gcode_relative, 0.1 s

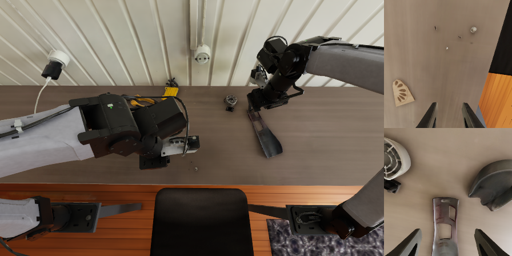R 361 -243 53, 3 1 -100, 27 -96 -1, 68. L 175 90 101, 8 -12 -99, -99 -12 -6, 32. Camera 57 1 551, 41 1 -91, 1 -100 0

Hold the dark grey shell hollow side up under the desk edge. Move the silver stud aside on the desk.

T1 G91 G1 X0.0 Y0.0 Z0.0 A0.0 B0.0 C0.0 S68.0
T2 G91 G1 X-3.2 Y-12.5 Z-6.3 A-0.2 B0.3 C-2.9 S30.4
